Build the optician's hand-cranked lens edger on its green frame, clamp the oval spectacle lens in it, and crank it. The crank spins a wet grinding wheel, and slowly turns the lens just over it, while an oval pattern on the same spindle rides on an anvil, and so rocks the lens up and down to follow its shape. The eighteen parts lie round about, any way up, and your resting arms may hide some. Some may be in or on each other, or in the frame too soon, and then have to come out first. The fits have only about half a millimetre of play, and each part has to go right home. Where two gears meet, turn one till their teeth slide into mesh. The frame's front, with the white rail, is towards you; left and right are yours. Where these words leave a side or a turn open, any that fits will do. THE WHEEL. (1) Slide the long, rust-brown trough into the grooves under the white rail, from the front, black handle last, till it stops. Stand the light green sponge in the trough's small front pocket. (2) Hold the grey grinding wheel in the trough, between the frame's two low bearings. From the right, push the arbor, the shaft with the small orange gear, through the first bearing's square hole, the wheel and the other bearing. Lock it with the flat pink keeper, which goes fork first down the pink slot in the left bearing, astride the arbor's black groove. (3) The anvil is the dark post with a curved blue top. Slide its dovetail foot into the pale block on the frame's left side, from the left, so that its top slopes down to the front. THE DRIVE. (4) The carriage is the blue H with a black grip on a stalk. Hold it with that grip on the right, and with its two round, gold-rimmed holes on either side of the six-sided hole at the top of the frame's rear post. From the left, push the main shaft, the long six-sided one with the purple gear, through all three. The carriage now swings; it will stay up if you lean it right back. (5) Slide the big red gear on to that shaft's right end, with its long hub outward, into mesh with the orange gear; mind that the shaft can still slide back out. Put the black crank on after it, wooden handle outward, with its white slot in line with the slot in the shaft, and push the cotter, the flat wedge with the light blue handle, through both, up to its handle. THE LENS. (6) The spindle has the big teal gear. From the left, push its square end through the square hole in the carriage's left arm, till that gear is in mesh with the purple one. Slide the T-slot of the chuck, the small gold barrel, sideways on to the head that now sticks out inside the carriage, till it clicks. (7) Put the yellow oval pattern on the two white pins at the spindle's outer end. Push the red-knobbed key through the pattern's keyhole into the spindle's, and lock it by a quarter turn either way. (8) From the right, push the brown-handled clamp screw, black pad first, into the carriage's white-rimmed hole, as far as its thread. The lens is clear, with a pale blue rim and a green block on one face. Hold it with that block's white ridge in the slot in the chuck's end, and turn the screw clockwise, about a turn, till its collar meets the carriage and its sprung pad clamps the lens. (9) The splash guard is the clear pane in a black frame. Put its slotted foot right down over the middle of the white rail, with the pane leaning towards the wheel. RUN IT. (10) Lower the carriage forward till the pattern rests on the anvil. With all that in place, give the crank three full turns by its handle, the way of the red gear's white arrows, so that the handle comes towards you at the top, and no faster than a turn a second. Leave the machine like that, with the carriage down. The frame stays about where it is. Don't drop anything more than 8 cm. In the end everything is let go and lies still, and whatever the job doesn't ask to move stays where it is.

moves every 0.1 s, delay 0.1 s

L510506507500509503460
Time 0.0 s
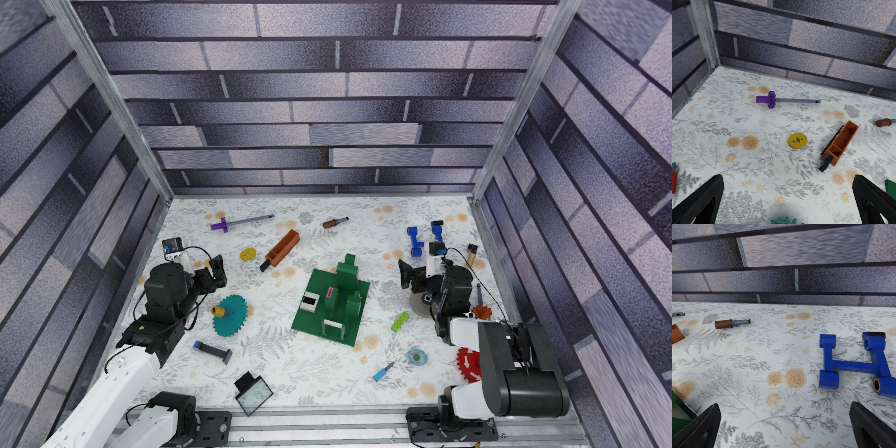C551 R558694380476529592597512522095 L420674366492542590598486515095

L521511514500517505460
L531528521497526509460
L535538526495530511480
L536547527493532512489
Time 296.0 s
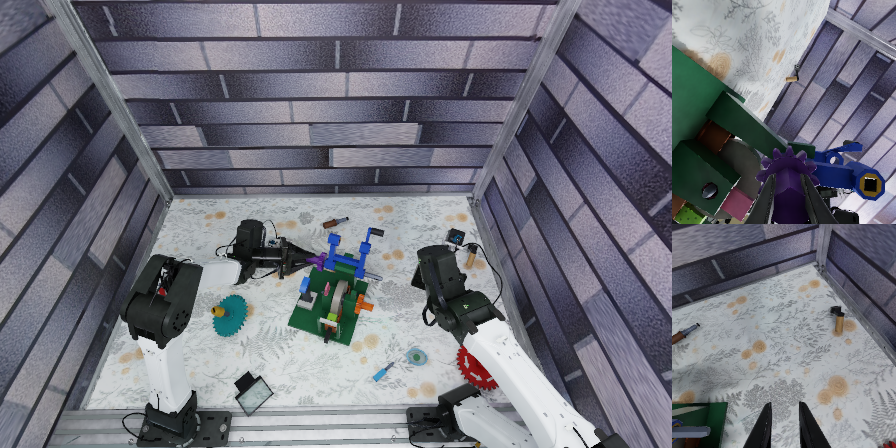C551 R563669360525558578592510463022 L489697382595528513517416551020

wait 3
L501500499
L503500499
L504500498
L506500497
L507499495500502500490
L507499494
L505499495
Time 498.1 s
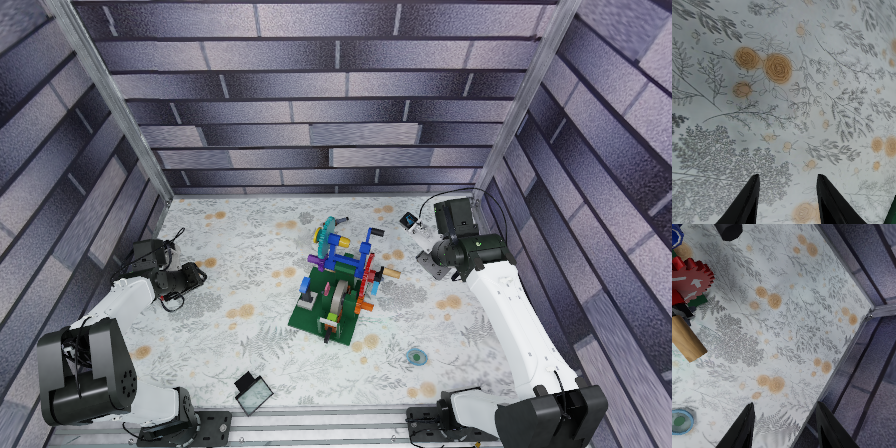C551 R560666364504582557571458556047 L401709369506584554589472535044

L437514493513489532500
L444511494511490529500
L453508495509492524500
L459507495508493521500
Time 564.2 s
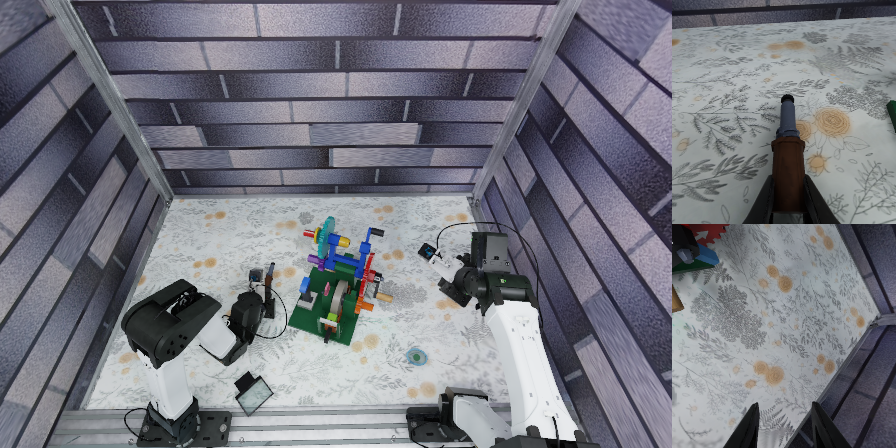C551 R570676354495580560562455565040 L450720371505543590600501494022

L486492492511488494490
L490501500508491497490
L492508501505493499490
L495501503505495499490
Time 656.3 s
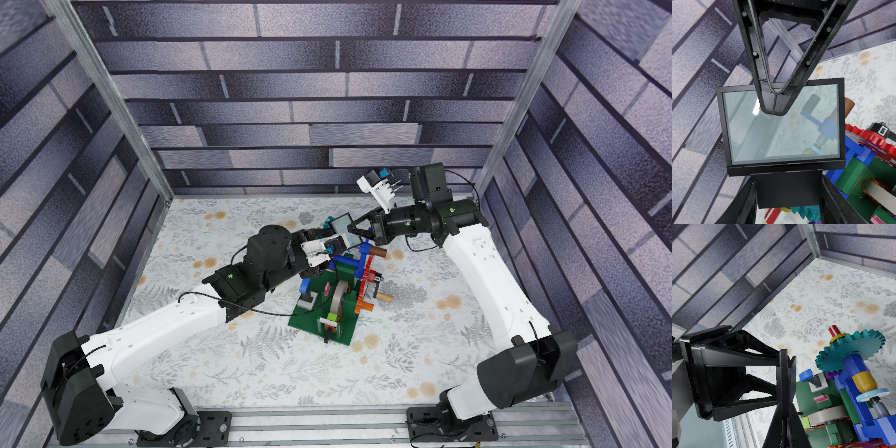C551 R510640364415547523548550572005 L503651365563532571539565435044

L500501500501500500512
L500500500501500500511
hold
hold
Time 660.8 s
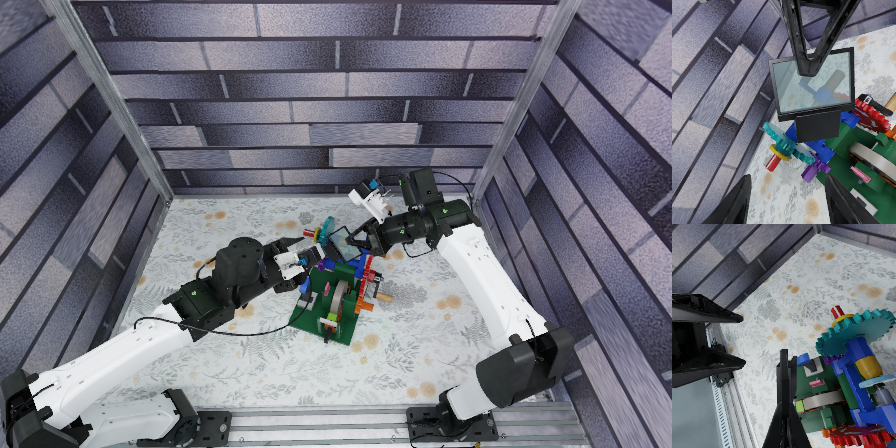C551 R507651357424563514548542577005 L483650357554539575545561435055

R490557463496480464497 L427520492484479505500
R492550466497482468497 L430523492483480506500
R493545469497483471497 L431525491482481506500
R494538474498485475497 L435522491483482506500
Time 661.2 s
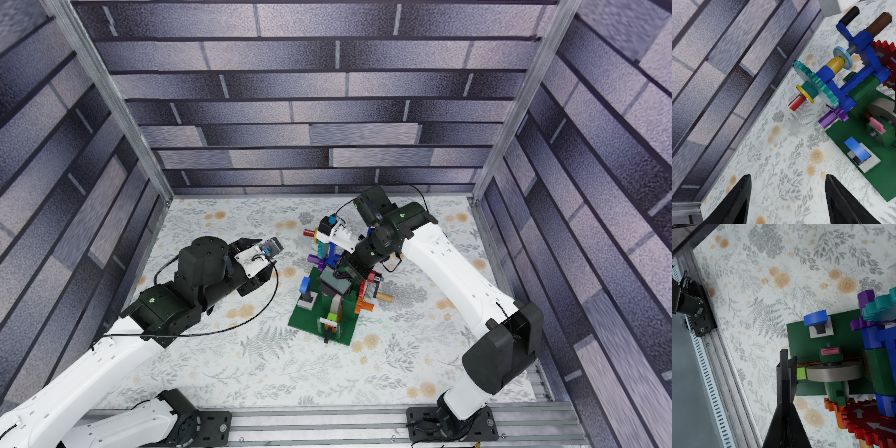C551 R501668346446584497543530585005 L460653357535550580558555440055

R493532478498487479497 L440517491485483504500
R493526485499490485497 L449510491488486503500
R494522490499493490497 L455504492490488501500
R499519493498496494497 L464498493492491501500
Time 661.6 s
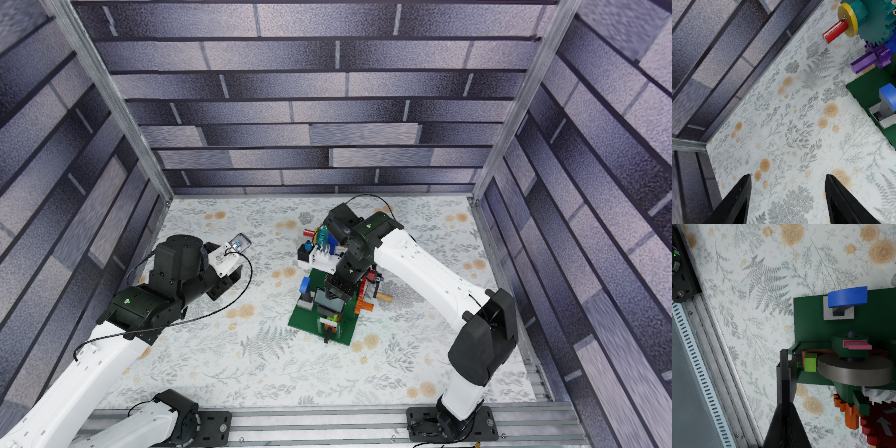C551 R497677340461592491537524590005 L441660357515561577568550447055

R503519494497498495497 L470495493494493500500
R504517494497498496497 L479494494496496500500
R503511496498498496497 L484495495497497500500
R501506497499498497497 L492495495
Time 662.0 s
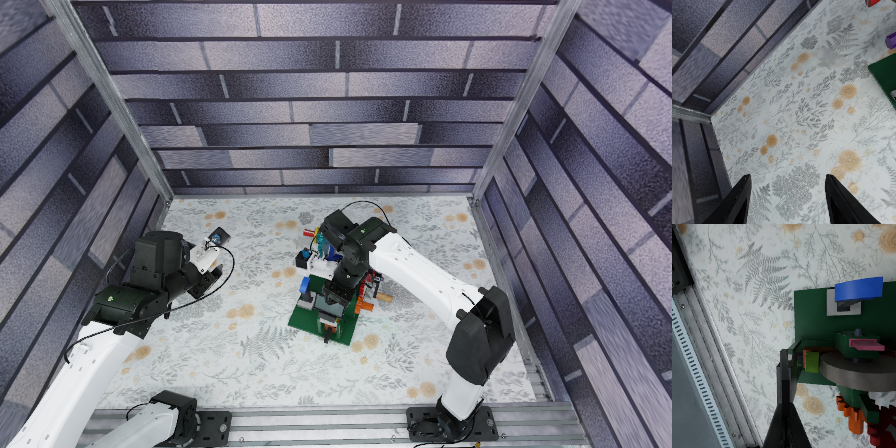C551 R497681339463592490537524590005 L431660357507565576574548452055

R501504497499498498497 L498494496
R501504496498498498497 L501493496
R502504495498498498497 L501492496
R502504495498498498497 L501492497
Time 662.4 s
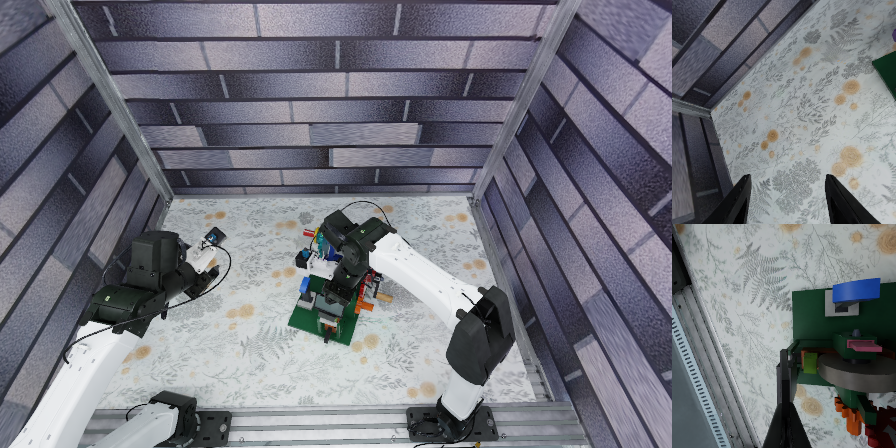C551 R497681340463592491537524590005 L430660357506566575574547452055

R502504495498499498497 L501492497
R502503496497499498497 L501494497
R502503497498500498497 L501498498
R502502498 L500501498
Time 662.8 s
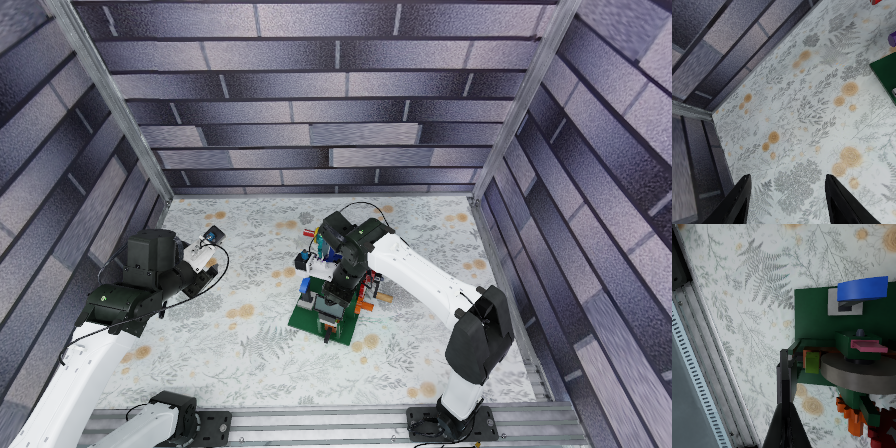C551 R498682339465593489536525590005 L431658356508565575573547451055

hold
hold
hold
hold
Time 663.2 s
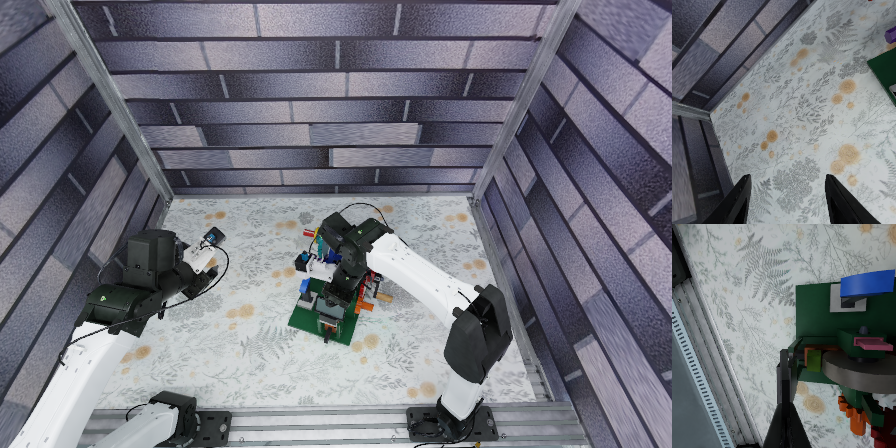C551 R498682338465593488536525590005 L431659356508566575573547451055

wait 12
R500500500500499499497
R500502499500499497497
R498503499500498497497
R497503500499498497497
R497503502
R497502504
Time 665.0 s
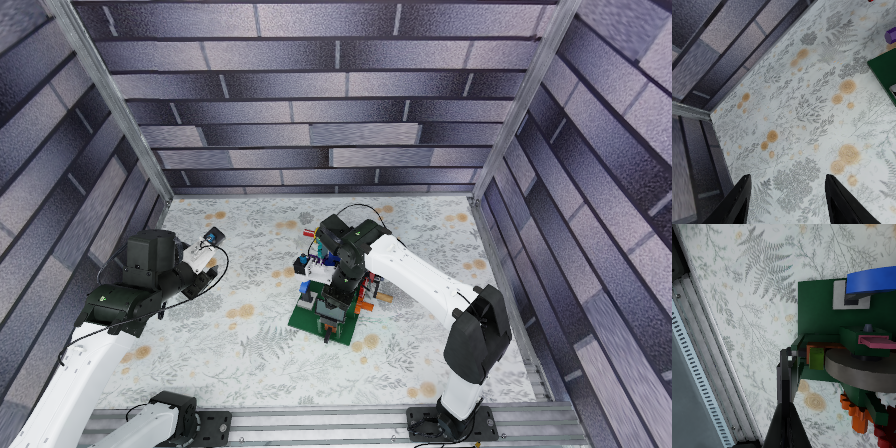C551 R498682337467594488535524591005 L431659356508566575573547451055

R497503504
R497503504
R497503504
R498503504
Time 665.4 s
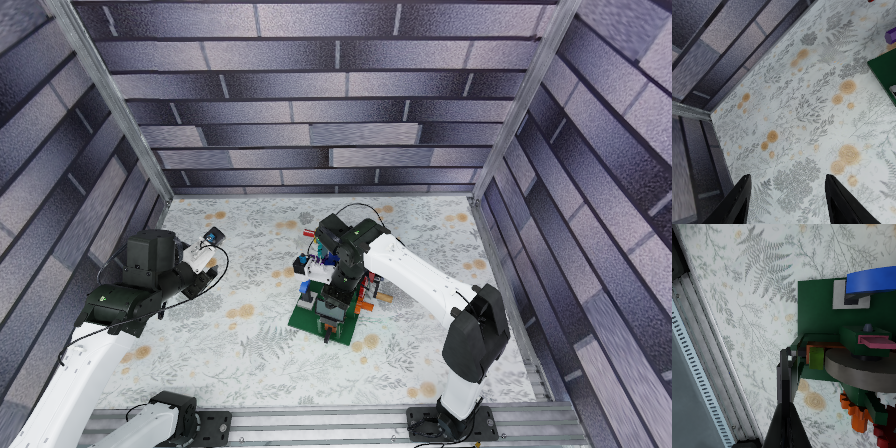C551 R497683338468594487535524590005 L431658356508566575573547451055

R499502502
hold
hold
hold
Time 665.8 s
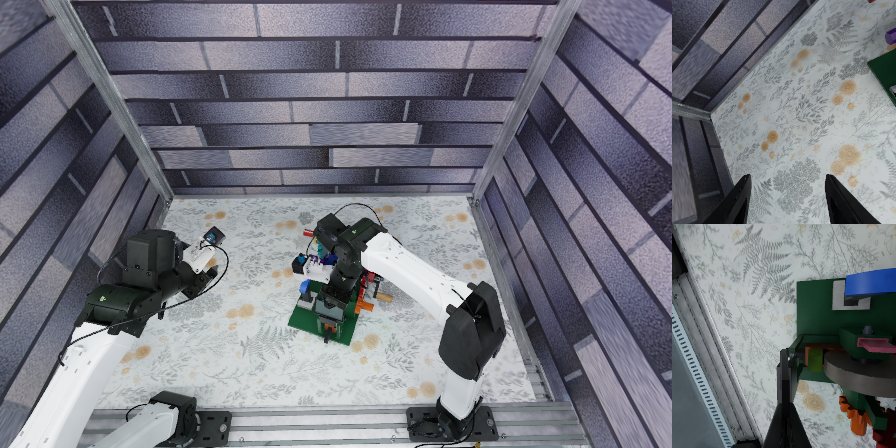C551 R497683338469594487535524590005 L431658356508566575573547451055

hold
hold
R500500502
R500501503
R500502503
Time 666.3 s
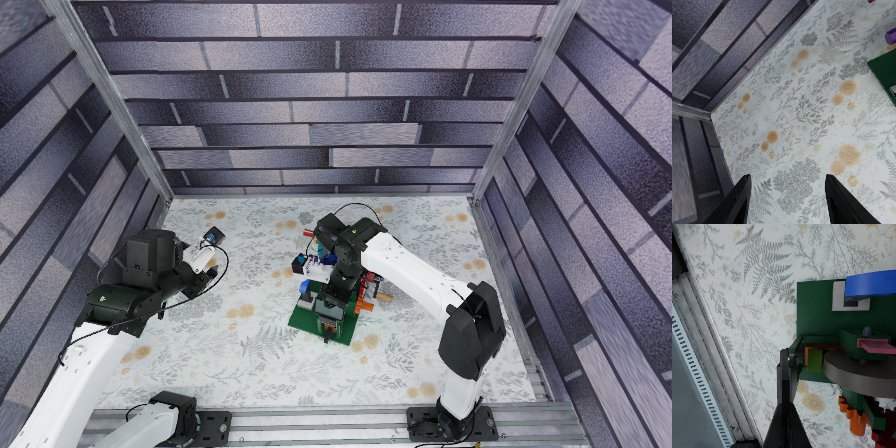C551 R497683338469594487535524591005 L431658356508566575573547451055

R500503502
R500503501
R500503501
R500504502
R500505502
R500506502501501501497
R500508502
R500510502
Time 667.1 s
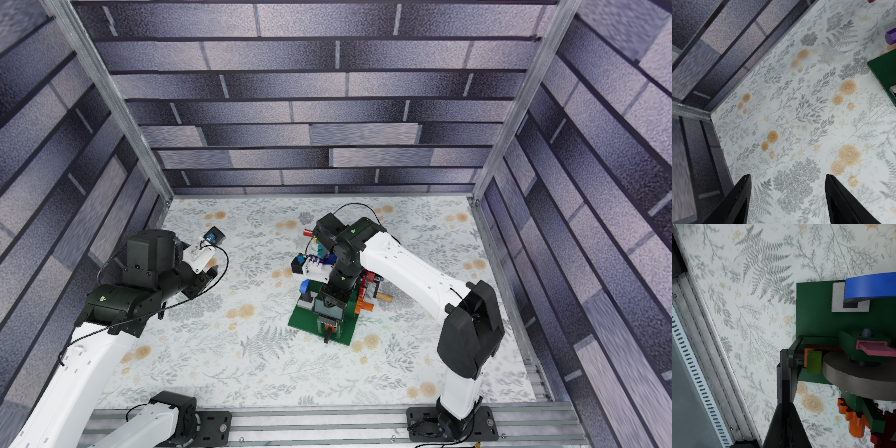C551 R497684338469594487534524591005 L431658356508566575573547451055

R500509502
R500509502
R500509502
R500509501
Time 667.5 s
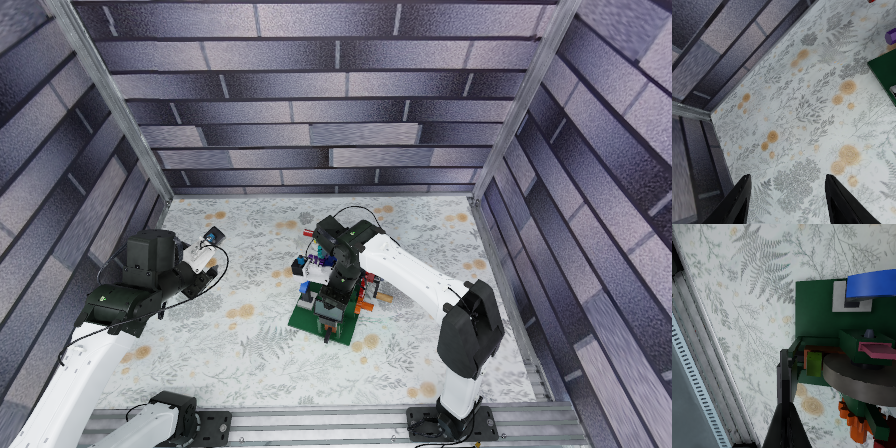C551 R497686339469594487534524591005 L431658356508566575573547451055

R501509501
R501507501
R501505501
R501505500
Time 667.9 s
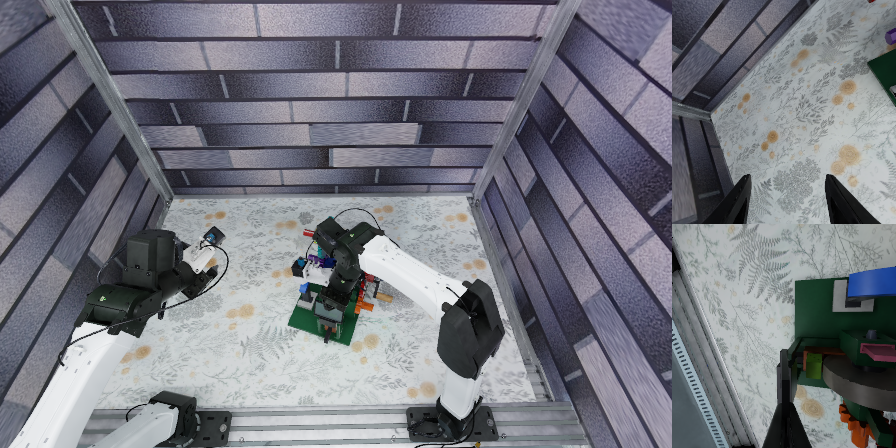C551 R497687339469594487534524591005 L431658356508566575573547451055

R501505501
R500500500500500500497
hold
hold
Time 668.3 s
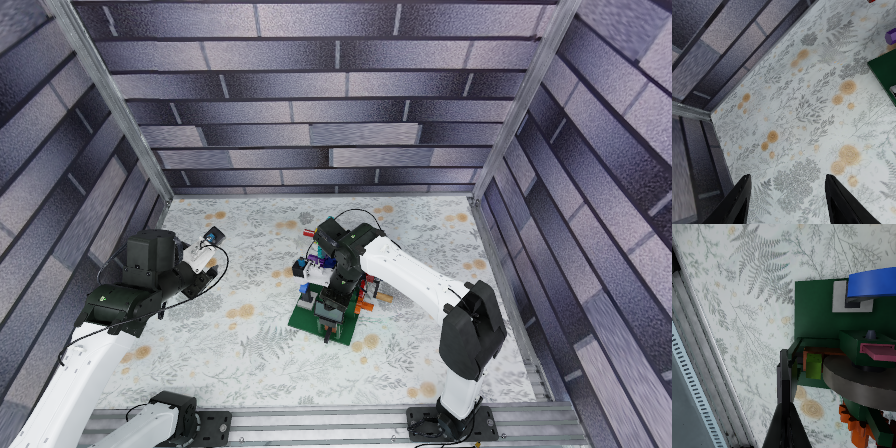C551 R497687338468594487534524591005 L431658356508566575573547451055

hold
R502501501
R504503501498500499497
R504506501498501498497
R503508500498500497497
R502509500499501496497
R501510500499501496497
R500510500500501497497
R501511501501501497497
R502511500501501498497
R502512499500501499497
R503512500
R503511501499501499497
R503512502497501498497
R503512501497501497497
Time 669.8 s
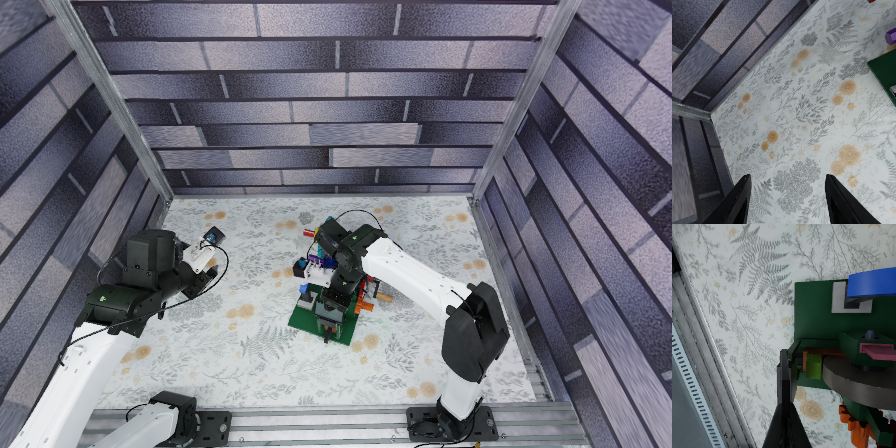C551 R497687338467594488534523591005 L431658356508566575573547451055

R502512500498501497497
R501512499498500497497
R501512499498500497497
R501513500498501496497
R502513500498501496497
R502514500498501497497
R500500500500500500497
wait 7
R500501500500500500522 L488504498497496500500
R500501500500500500522 L476508497494491499500
R500501500500500500517 L465510496491487499500
L462512495489486498500
L467513496489487498500
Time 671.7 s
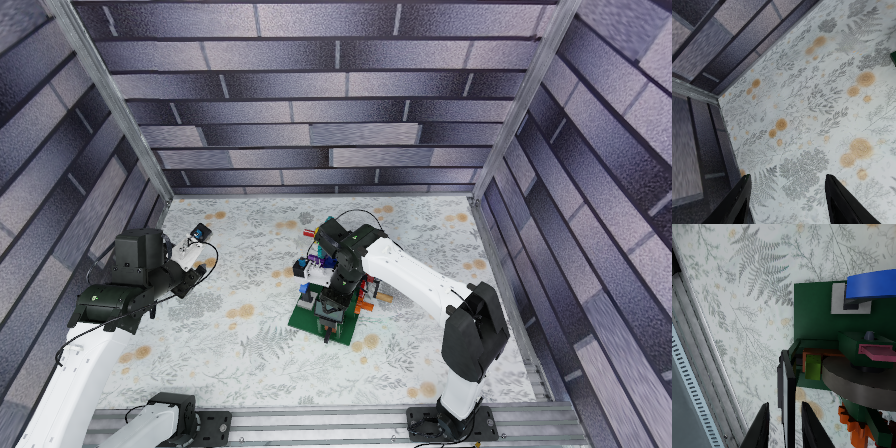C551 R497687338467594489534523591026 L419659357497568573580546461055

L472513496490489497500
R509490497498499498500 L480511497492493497500
R518478495496498496500 L484509498494494498500
R524463503499497498519 L494507498495498498500
